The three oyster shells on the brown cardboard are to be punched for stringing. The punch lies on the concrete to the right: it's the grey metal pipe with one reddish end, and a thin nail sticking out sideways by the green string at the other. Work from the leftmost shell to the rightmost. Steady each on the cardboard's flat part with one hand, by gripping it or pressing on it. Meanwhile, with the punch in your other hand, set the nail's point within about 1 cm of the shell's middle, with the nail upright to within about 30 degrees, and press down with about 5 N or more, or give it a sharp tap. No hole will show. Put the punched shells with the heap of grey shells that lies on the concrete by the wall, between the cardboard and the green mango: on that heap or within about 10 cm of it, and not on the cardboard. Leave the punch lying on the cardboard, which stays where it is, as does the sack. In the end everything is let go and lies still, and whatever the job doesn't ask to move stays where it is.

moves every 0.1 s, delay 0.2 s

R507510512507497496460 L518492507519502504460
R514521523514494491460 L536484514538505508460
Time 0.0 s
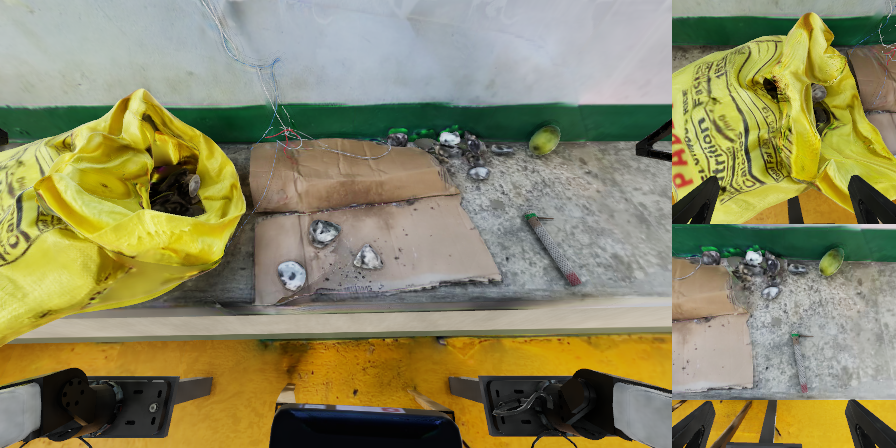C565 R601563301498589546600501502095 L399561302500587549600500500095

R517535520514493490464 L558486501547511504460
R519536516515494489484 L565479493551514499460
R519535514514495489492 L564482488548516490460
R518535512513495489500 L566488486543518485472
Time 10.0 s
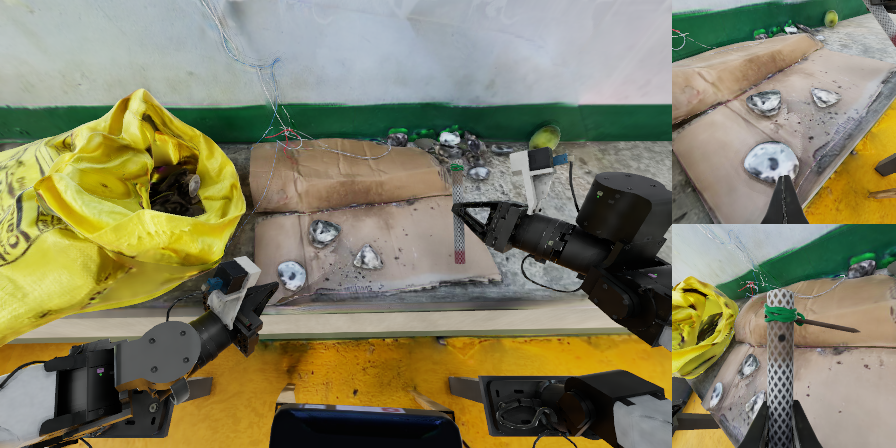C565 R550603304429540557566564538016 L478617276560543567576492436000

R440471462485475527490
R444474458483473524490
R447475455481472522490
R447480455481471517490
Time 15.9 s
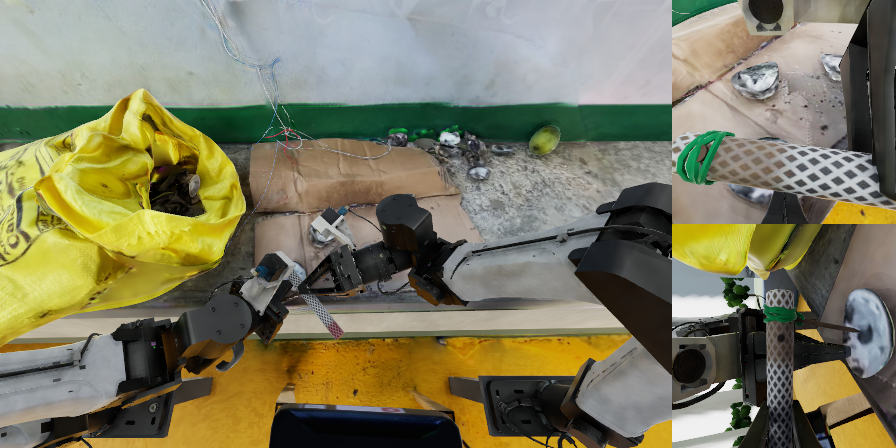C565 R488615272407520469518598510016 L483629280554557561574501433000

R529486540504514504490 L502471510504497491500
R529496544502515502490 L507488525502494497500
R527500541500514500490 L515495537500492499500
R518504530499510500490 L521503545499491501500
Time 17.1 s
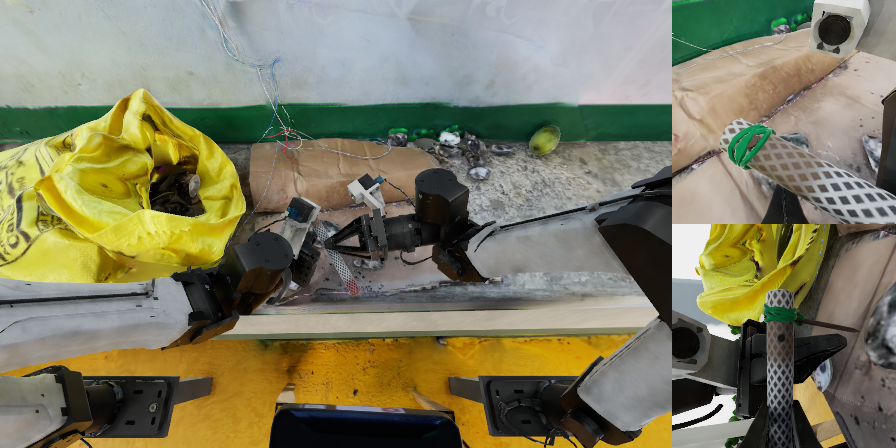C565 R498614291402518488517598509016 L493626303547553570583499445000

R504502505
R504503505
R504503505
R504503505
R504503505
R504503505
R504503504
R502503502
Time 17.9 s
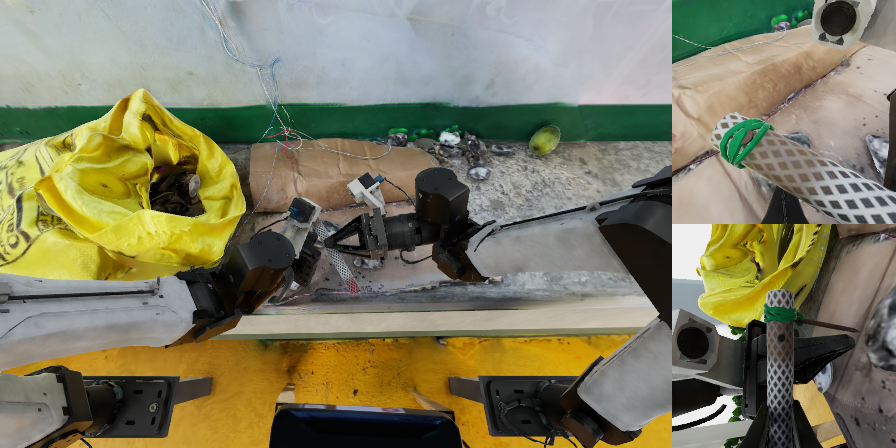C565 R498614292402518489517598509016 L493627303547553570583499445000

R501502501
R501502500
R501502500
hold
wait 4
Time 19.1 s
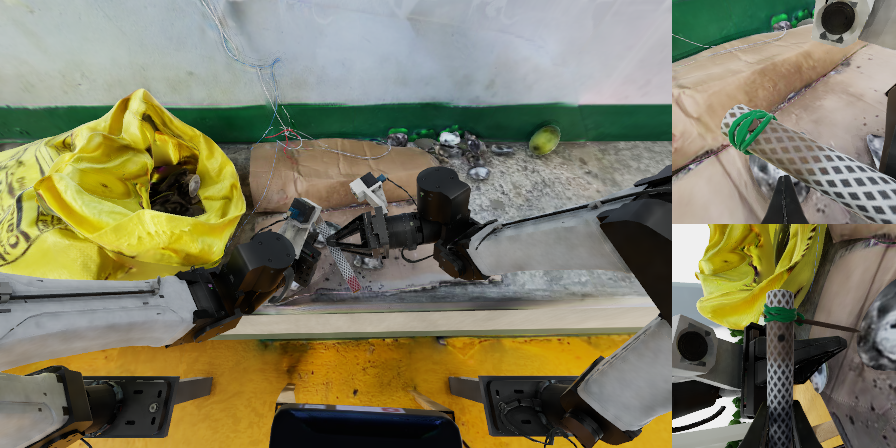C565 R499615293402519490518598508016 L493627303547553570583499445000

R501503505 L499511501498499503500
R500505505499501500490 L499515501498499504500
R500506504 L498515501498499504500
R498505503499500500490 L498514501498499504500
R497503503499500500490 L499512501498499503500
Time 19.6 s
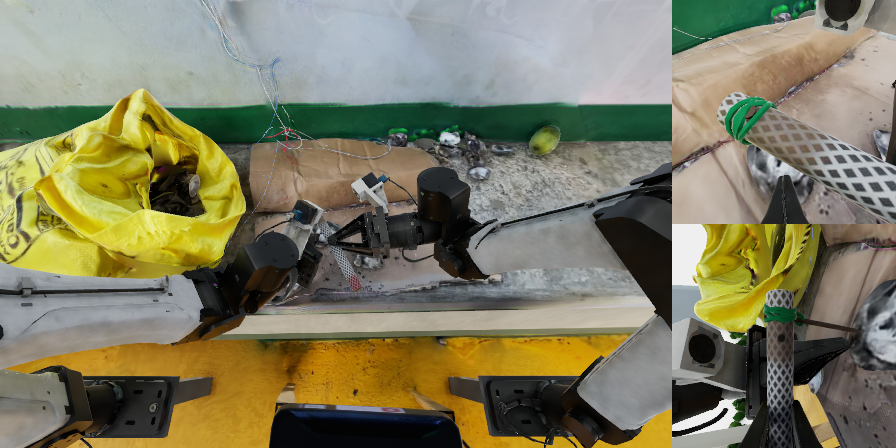C565 R500616293402519491519598507016 L493630303546555570584499445000

R497503503 L497511499498500504500
R497505503499500500490 L493513496497500505500
R498507502 L490517494496500506500
R497507503499500499490 L488521491495500508500
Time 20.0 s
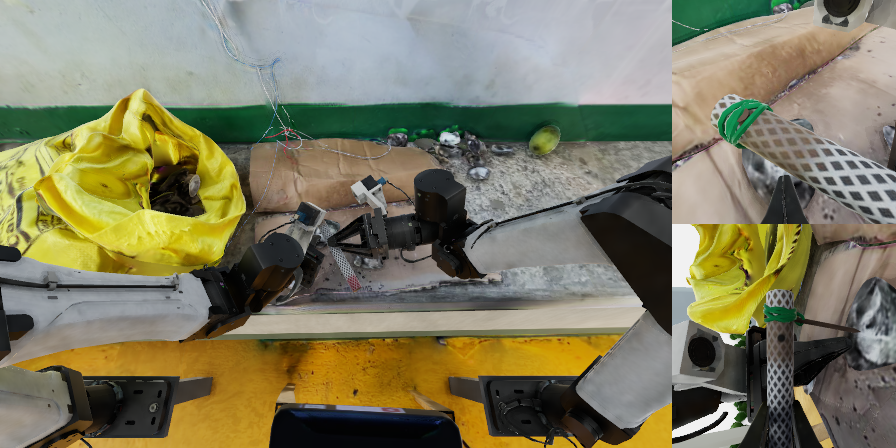C565 R500619294403521491520598505016 L493633303545557569584500445000

R501517498492501495490 L487524490494501509500
R506530494486503491490 L484528488492501510500
R512545487478505485490 L481532487491501512500
R517561481470506479490 L480536484490501513500
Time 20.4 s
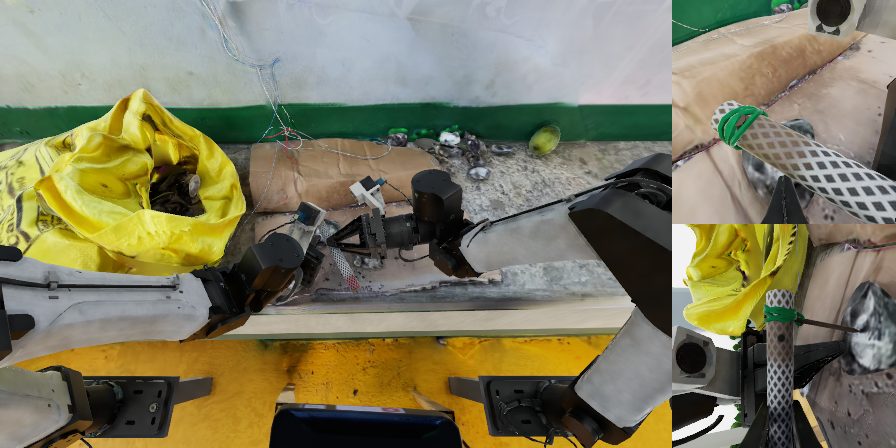C565 R499620294403521491520598505016 L493633303545557569584501445000

R520566478468506478490 L478539482489501515500
R522571476465507476490 L475542480488502516500
R523573475464507475490 L474544479488502516500
R524575473463507474490 L473545479487502517500
R522570475465507475490 L474543480488501516500
R521566477467507477490 L476541481489501516500
R514547484477505484490 L480533485491501513500
R507528492486503491490 L485526489493501510500
R503513495493501496490 L489519492495500507500
R499499499500500500490 L492513494496500505500
R502490499501500501490 L495508496498500504500
R505481498503501503490 L497503499499500502500
R513473493505503504490 L498490498501501499500
R520465488508504506490 L499476497503502496500
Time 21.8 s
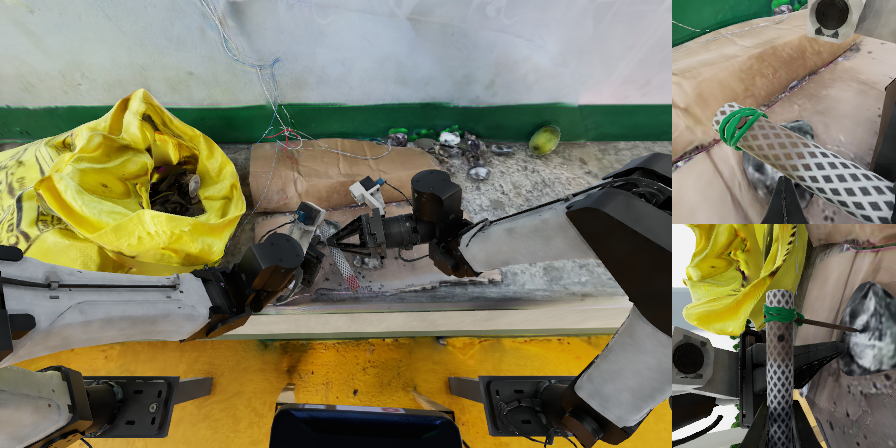C565 R499620294403521491520598506016 L494632304545556569584500446000

R532463475509506507490 L508470489503510496500
R540465466510507507490 L515466482504517496500
R542476461507507506490 L527476470503527499500
R538482463506506505490 L535488461502534503500
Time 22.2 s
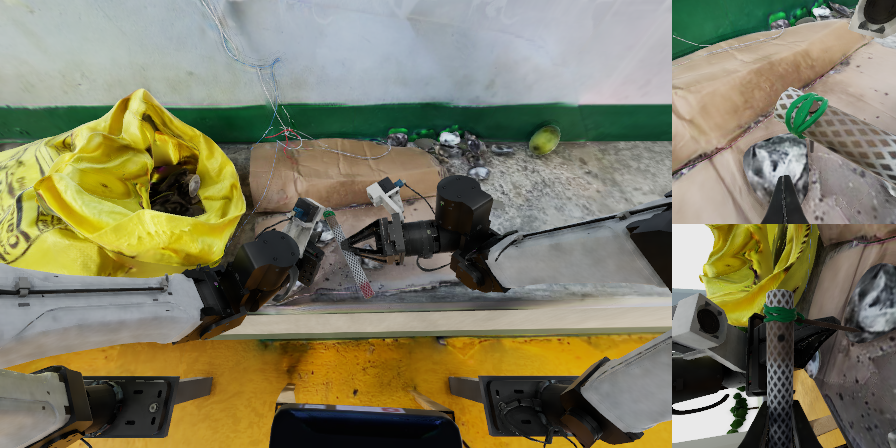C565 R505614291402519495519598508016 L494628304548553570583499445000

R526491476503504503490 L540496459502536504500
R516498485500503502490 L541497462502534503500
R504502497499501501490 L534499476502524502500
R498507501497500500490 L525507485500516503500
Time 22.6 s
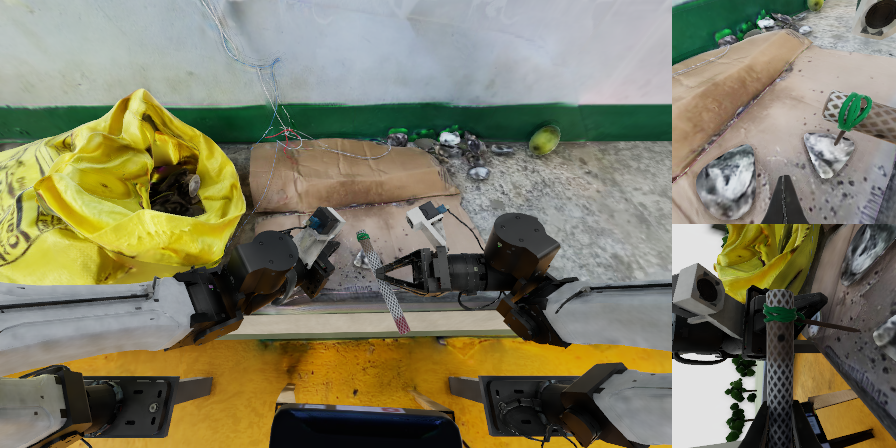C565 R519611277401517503517598511016 L505622295567551555564499423000

R497506502497500499490 L514515493499508504500
R497500502 L508517498498504505500
R497494502 L504512498499502504500
R498494501 L503506498499502503500
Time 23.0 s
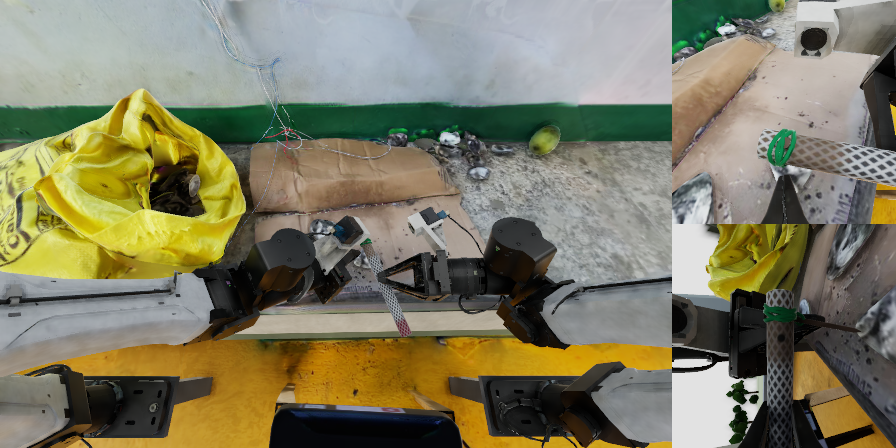C565 R520614277402519503519598507016 L513623292573551545552500415000

R498494501 L501502497
R498494501 L501501497
R498494501 L500502497
R498494500 L500502497
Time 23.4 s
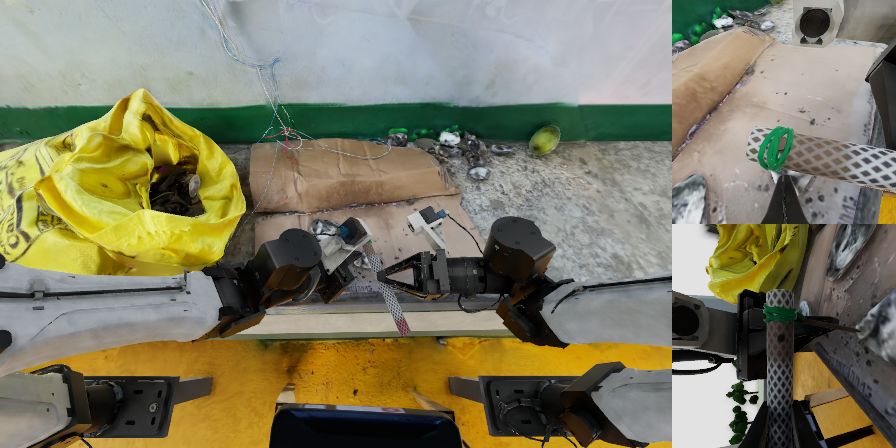C565 R520614277402519503519598507016 L513625292572553544552500415000

R498494500 L500501497
R498494500 L500501497
R498494500 L500501497
R498494500 L501501497
R498494501 L501501497
R499494501 L501500497
R499495501 L501500498
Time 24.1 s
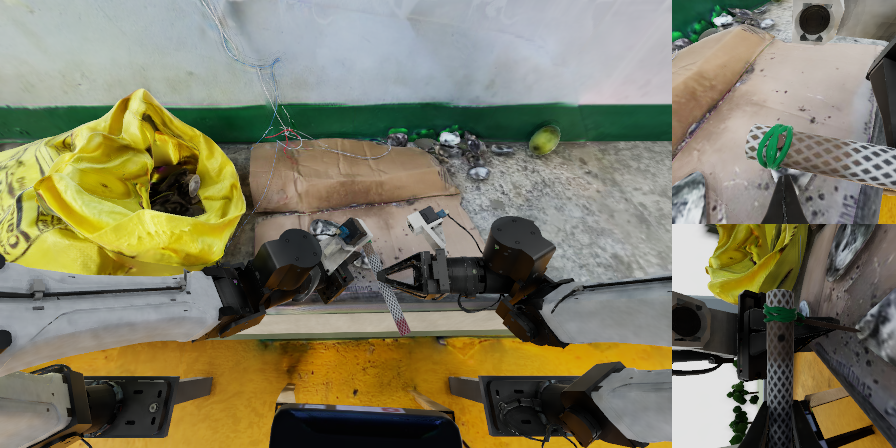C565 R520614277402519503519598507016 L513625292572553544552500415000

R499497500 L501500498
R499497500 L501499498
R500497500 L501500498
R500497501 L501500498
R499497500 L501499498
R499497500 L501499498
R499497500 L501500498
R500497500 L501499498
R500497500 L501499498
R500497500 L501499498
R499499500 L503505495500502501500
R499500501 L504511493499503502500
R499502501499500500490 L504515493498503503500
R499504502 L503516496498502503500
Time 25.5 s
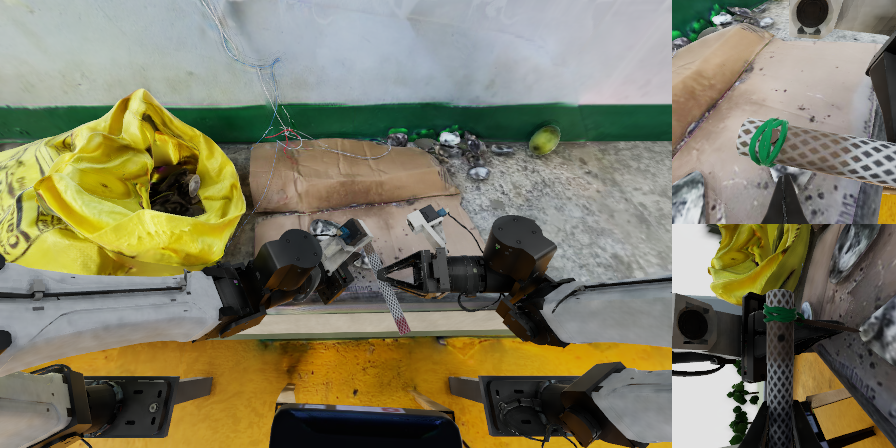C565 R519613278402518503519598507016 L513626291572554544552500414000

R499507501497500499490 L502513498499502503500
R499509501497500499490 L502513499499501503500
R499509501497500499490 L499513497498501504500
R499510502497500499490 L495514495497501505500
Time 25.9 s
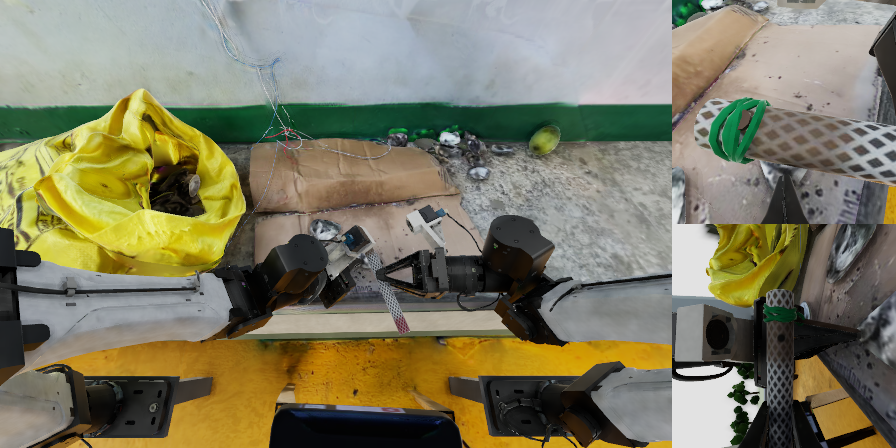C565 R519614278402519503519598506016 L514631290571557542551500414000

R498510502497500498490 L491518493496501506500
R498511502497500498490 L489523491496501508500
R502518498491501495490 L486527489495501509500
R506529493485502492490 L484531488494501511500
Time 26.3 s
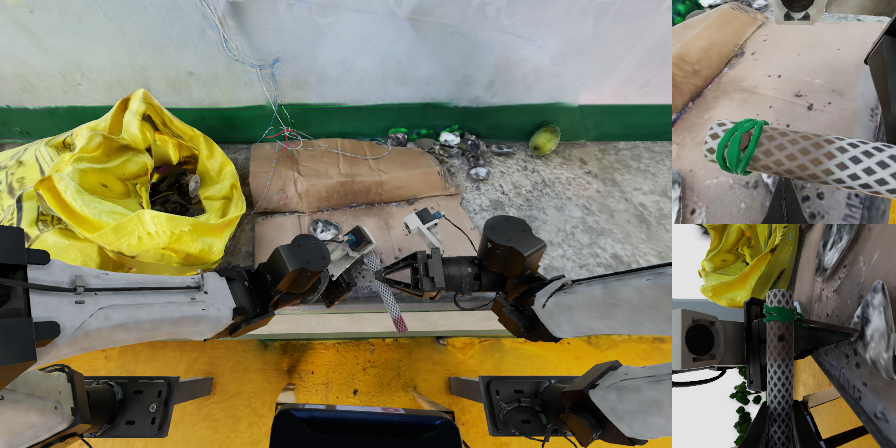C565 R519617278402521503521598503016 L514631291570557542551501414000

R511539487478504488490 L481535487493501513500
R516552480470505483490 L477540485492501515500
R517556477468505482490 L475544483491501516500
R519560474465506480490 L472548482490501518500
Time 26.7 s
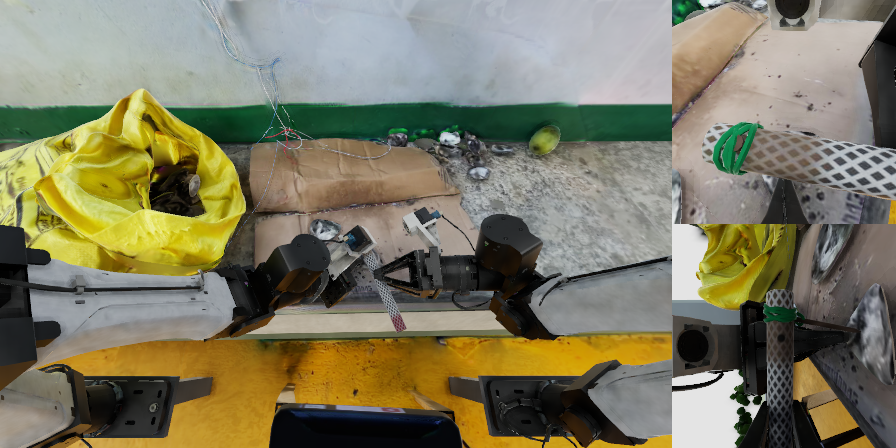C565 R519618279402521503521598502016 L514631291570557542551501414000

R520561473464506480490 L471549481490501518500
R521563472463506479490 L470551480489501519500
R520559475465506480490 L471548481490501518500
R518556476467506482490 L473546482490501517500
R512540483477504487490 L479537486492501513500
R506524490487501493490 L485528489494501510500
R503512495494500497490 L489521491496501507500
R500500499501499501490 L493514494497501505500
R504494498502500501490 L496508496499501503500
R508488498504502502490 L500502497500501500500
R511482497506503504490 L497491494501502499500
R514480496507503504490 L495480491502502497500
R514481496507503504490 L493470488503502495500
R513480496508503504490 L492461487504502493500
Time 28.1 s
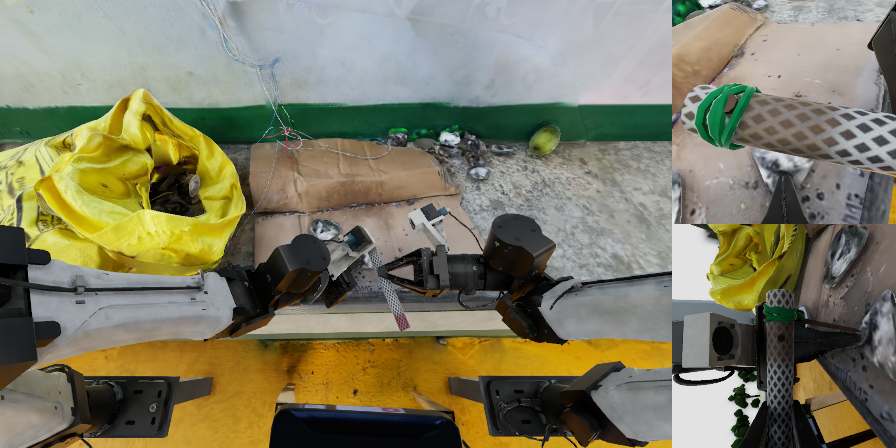C565 R520614279402519505519598505016 L514631291570557542551501414000

R509488495505502503490 L493471491503502494500
R506496495 L494486494502501497500
R503502496 L495498496
R503503496 L496501496
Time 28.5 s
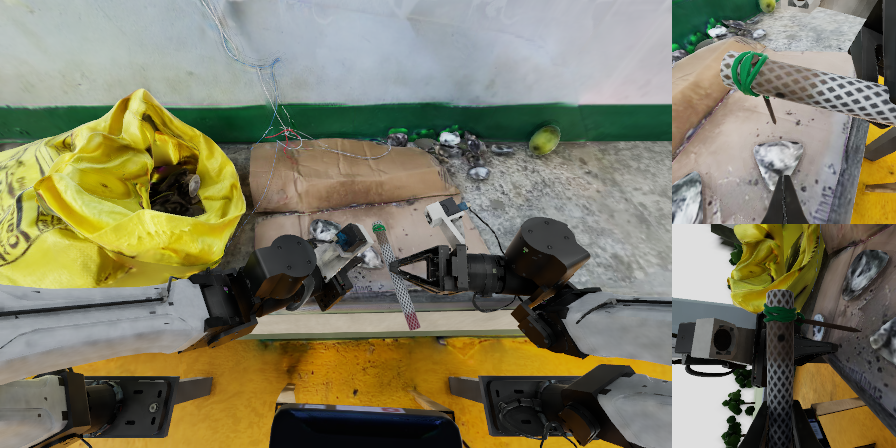C565 R524607279401514510515598513016 L513621288575551543549501413000

R503502496 L497499497
R503502496 L497499497
R502502497 L497499497
R502502497 L497499497
R502502497 L497499497
R502502497 L498498498
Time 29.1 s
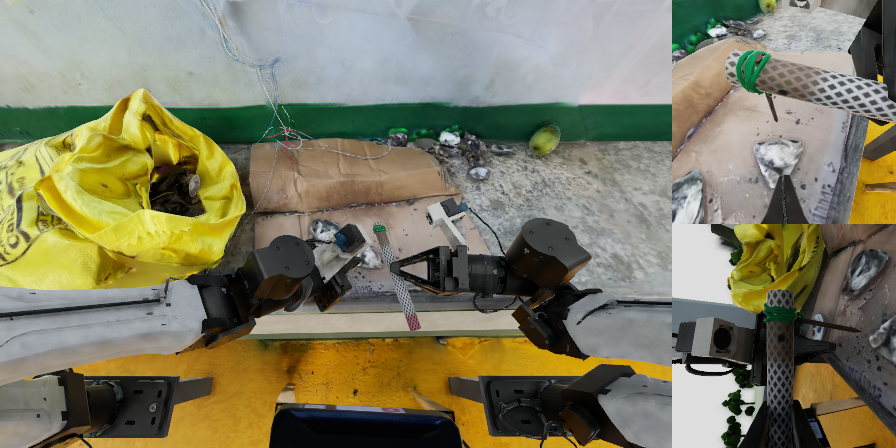C565 R524607279401514510515598513016 L513621288575551543549501413000

R502502497 L499496498
R502502497 L500495499
R502502498 L500495499
L500494499
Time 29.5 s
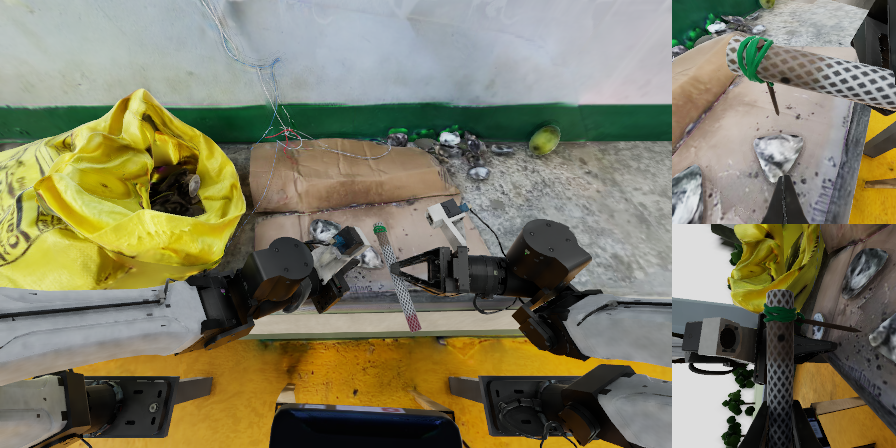C565 R524607279401513511515598513016 L512622287574552542549501413000

L500494499
L500494499
R500501498 L500494499
R508513509492510493490 L477499483495501509500
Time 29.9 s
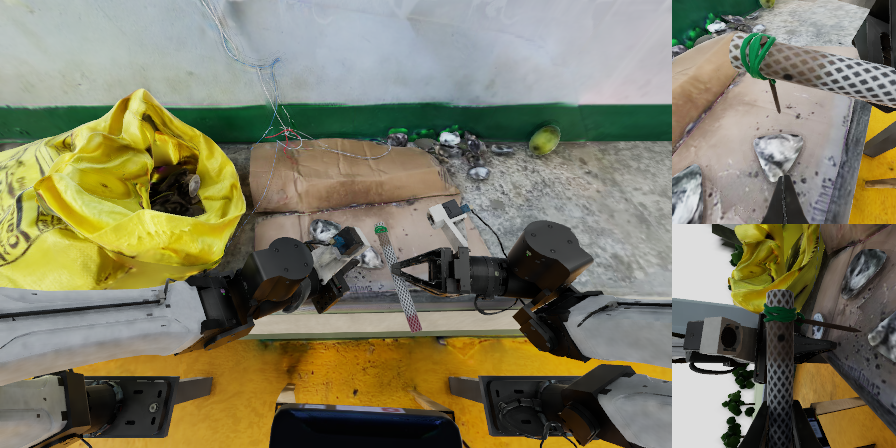C565 R524607279401513511515598514016 L512622287574552542549501413000

R517524519485521486490 L454504467489502519500
R524529528481530479490 L443495459489503520500
R529533533479535474490 L443491459490503518500
R529532533479534471490 L444493460491503517500
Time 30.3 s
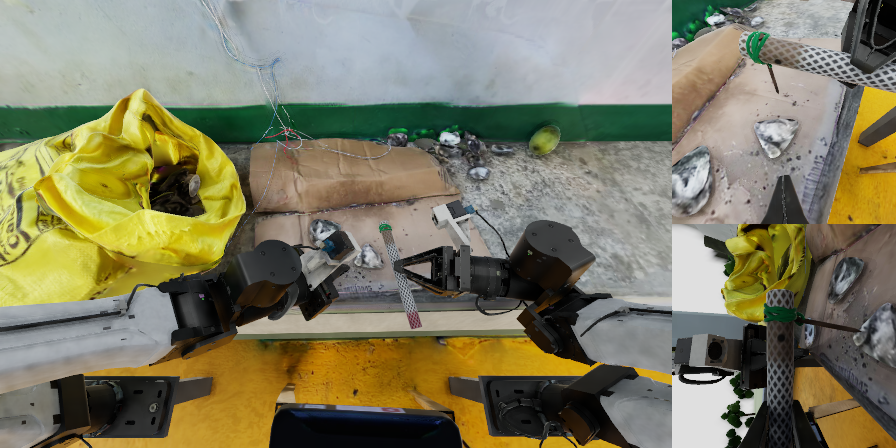C565 R526609281404519519521598507016 L505618282572557540548501412000

R529529532480532470490 L444494461492503516500
R531525525481529468490 L444493461493503514500
R534523517481526466490 L445492462493503513500
R538521511481524463490 L446491463494503512500
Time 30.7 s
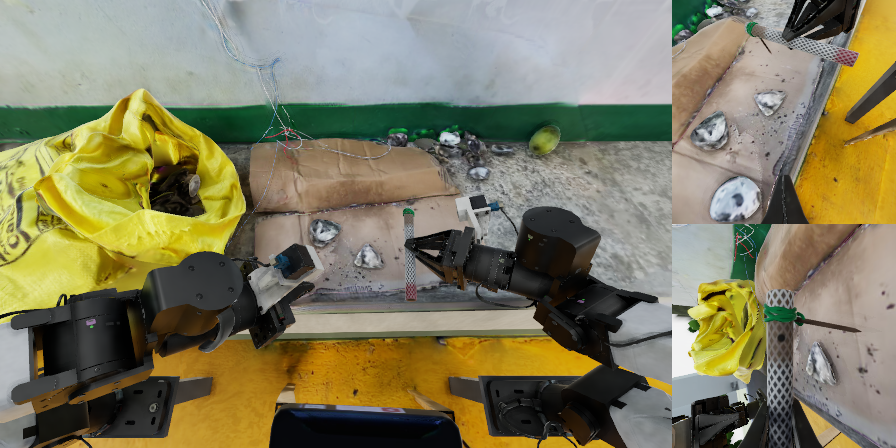C565 R534613292421544543541590482016 L491607272570562536545501411000

R542519506482523461490 L446490465494503512500
R546517502481520456490 L447486467495503511500
R550518498479519453490 L449480468496503509500
R551516497479515449490 L450476469496504509500
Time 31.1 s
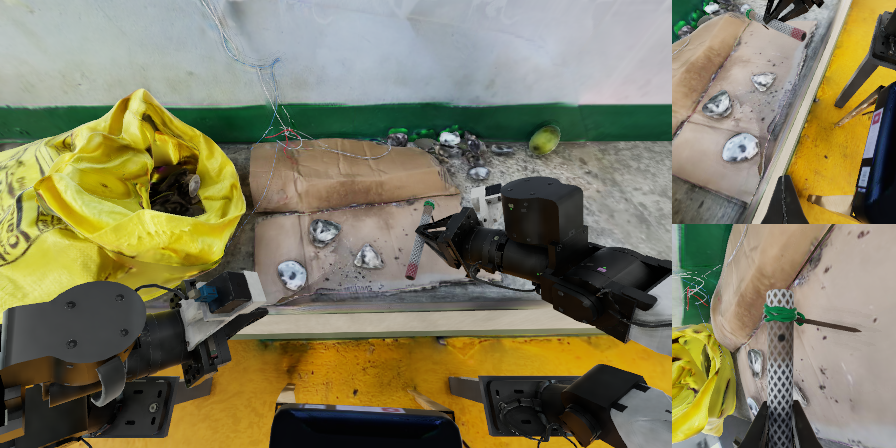C565 R541615298449571549558570459016 L477598261569564532541501409000

R551512495480512447490 L448476469496504510500
R542512497481507451490 L446472470496504511500
R533512500482504455490 L445469468496506512500
R520518502485501466490 L451468473497505509500
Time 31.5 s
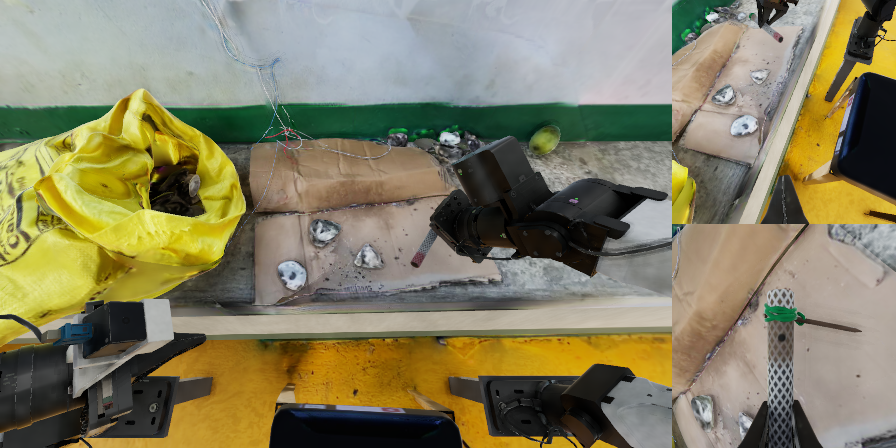C565 R549618302490592538574533441016 L463584252572563529537501407000

R509523503487500475490 L457470477498505507500
R506527499489499482490 L466481483498504506500
R504528497490499487490 L472488487498503505500
R505522495492499489490 L477493490499502502500
